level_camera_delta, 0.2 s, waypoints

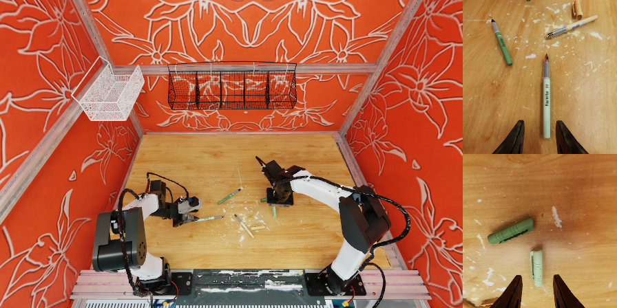R 182 828 417, -2 99 11, 100 2 -7, 33. L -154 830 371, 74 66 15, 17 3 -98, 34. Camera 877, -1 77 64, 100 1 0

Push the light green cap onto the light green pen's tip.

R503502496497500498499 L502500496497500499499
